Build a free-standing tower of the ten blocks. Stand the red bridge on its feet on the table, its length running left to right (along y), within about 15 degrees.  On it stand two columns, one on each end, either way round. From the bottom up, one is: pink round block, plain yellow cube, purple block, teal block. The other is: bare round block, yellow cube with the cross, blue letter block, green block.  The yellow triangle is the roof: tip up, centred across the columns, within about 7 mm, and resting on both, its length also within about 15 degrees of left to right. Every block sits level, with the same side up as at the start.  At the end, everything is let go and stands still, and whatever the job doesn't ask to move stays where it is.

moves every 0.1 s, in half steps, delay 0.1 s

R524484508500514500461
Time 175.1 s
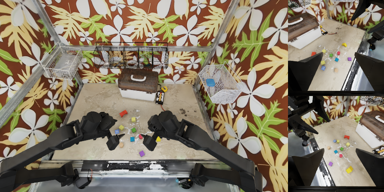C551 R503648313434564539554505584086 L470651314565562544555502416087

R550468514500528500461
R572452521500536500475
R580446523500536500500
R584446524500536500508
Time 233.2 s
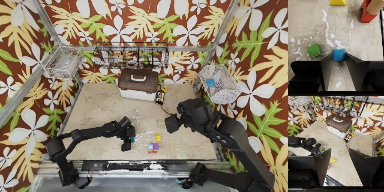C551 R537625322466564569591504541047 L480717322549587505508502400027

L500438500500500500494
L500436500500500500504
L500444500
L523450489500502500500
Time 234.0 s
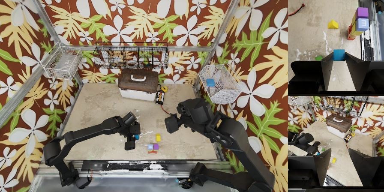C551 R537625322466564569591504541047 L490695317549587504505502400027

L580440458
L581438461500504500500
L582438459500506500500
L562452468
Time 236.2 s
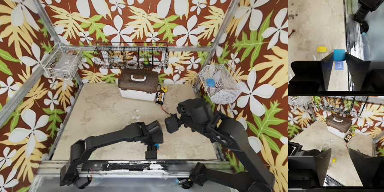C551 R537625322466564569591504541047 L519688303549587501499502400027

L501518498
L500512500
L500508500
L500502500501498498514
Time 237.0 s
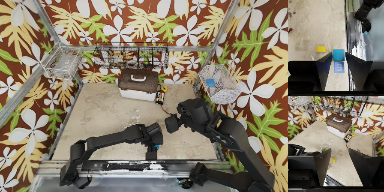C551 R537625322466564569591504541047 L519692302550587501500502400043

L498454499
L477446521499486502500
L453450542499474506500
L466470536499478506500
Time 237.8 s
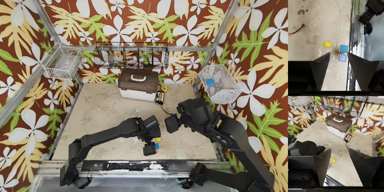C551 R537625322466564569591504541047 L514681307546588507511502401047

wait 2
L493508512500496500500
L476530542499492502500
L453556577500484504500
L428578601500478504500
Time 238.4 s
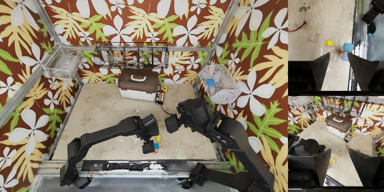C551 R537625322466564569591504541047 L512683311546588507513501401047

L405592608499474506500
L391596600497474508500
L392586579499478506500
L410568555500482504500
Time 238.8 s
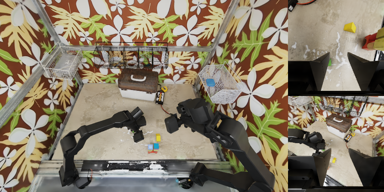C551 R537625322466564569591504541047 L492702333539591514532501405047

L441542531501488503500
L475516513
L496504500
hold
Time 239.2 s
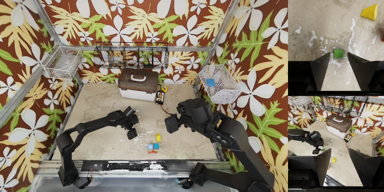C551 R537625322466564569591504541047 L482710339537591517538502408047

hold
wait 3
L499510502
L500522500
L500528500
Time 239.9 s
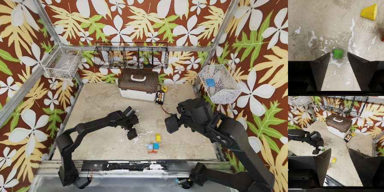C551 R537625322466564569591504541047 L482710339537591517538502408047

L500530500
L500528500
L500528500
L500520500499500502487
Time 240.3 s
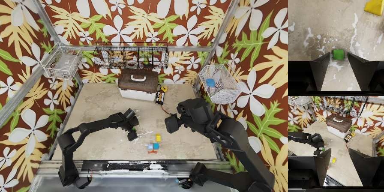C551 R537625322466564569591504541047 L482716339537591517538502408047

L500512500500500500487
L499504502500500500483
L498504499500502500489
L500492500500500500492
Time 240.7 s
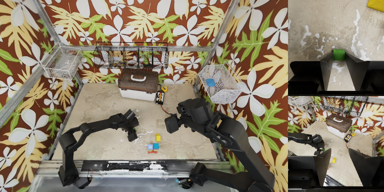C551 R537625322466564569591504541047 L482718339537591517538502408027

L501486498500500500494
L518468478500508500494
L533456457498516499494
L550442439498520499504
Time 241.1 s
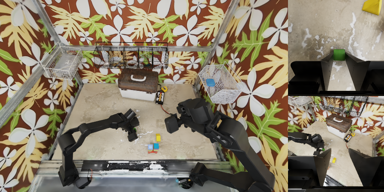C551 R537625322466564569591504541047 L484714336537591516535502406027

L554434432500520500500
L556430429500520500500
L555432430500518500500
L554432432500518500500
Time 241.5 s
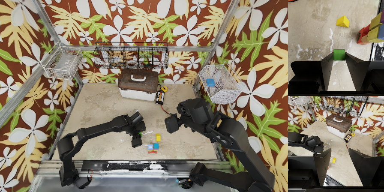C551 R537625322466564569591504541047 L493703324539591510522502402027

L555432430500518500500
L555434430500520500500
L553434429500520500500
L541448445500516500500
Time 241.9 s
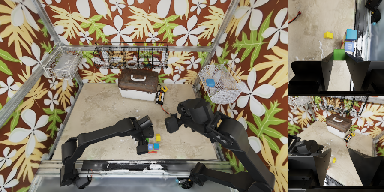C551 R537625322466564569591504541047 L505688309540591505507502400027

L530462462500514500500
L514484485499508502500
L505494496
hold
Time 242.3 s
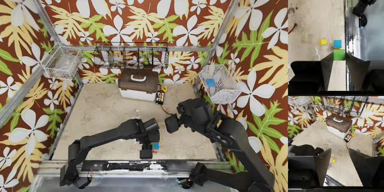C551 R537625322466564569591504541047 L510681302540591501499502400027

hold
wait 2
L500510500
L499516502
L500522500
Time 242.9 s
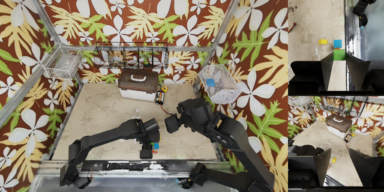C551 R537625322466564569591504541047 L510682302540592501499502400027

L500520500
L500522500
L500520500
L500520500
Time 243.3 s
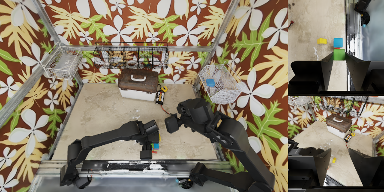C551 R537625322466564569591504541047 L510687302540592501499502400027

L500520500
L500512500
L500512500
L498514499
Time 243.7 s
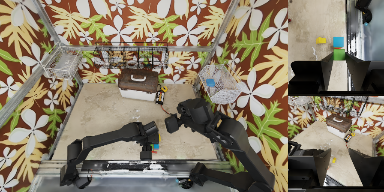C551 R537625322466564569591504541047 L510690302540592501499502400027

L501510498
L501506498
L500504500
L500504500501500498514
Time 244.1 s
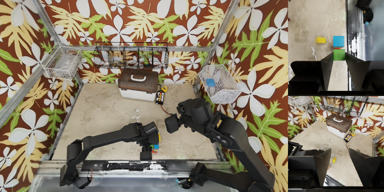C551 R537625322466564569591504541047 L510692302540592501499502400027

L500502500500500500506
L501498498500500500516
L500492500500500500507
L498472499500500500511
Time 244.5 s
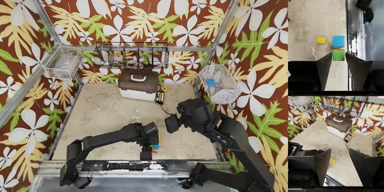C551 R537625322466564569591504541047 L510692302540591501499502400042

L498452499
L500468500
L500490500
hold
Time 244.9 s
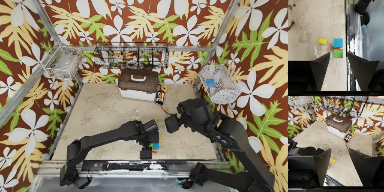C551 R537625322466564569591504541047 L510686302541591501499502400047

hold
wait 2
L476484501500500493500
L451470500500500488500
L432454500500500486500
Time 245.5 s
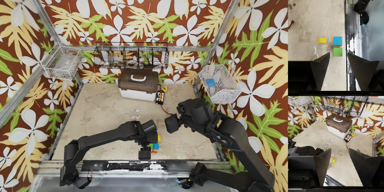C551 R537625322466564569591504541047 L507684302543590501500502400047

L421450498500500486500
L418448499500500486500
L417448501500500486500
L418448499500502486500
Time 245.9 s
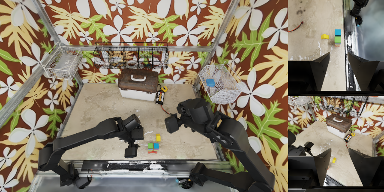C551 R537625322466564569591504541047 L494675302551586501500501400047

L418446499500502486500
L437460499501500487500
L454472498500500488500
L478486498
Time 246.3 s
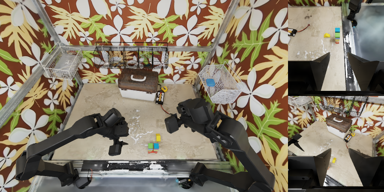C551 R537625322466564569591504541047 L477664303560580501500501400047

L494494499
hold
hold
hold
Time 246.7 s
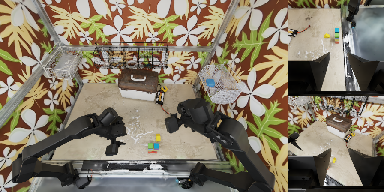C551 R537625322466564569591504541047 L475663302561579501499501400047

hold
R491514506496502500500
R468558525483506497500
R439622545466512493500
R428682552451520491500
R434724542445526490500
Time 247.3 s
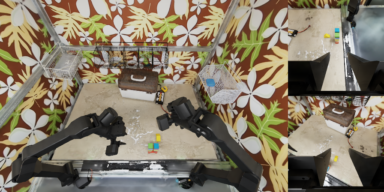C551 R531636327470572563593506537047 L476663302561579501499501400047

R459744521443530486500
R484742495444532484500
R506714475451532484500
R518666467463526487500
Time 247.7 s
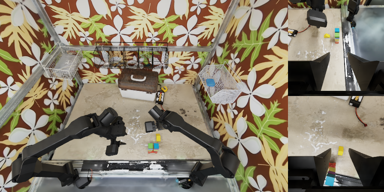C551 R522688331491595530599506511047 L476663302561579501499501400047

R517600476477518491500
R509542489490508496500
R501508498
hold
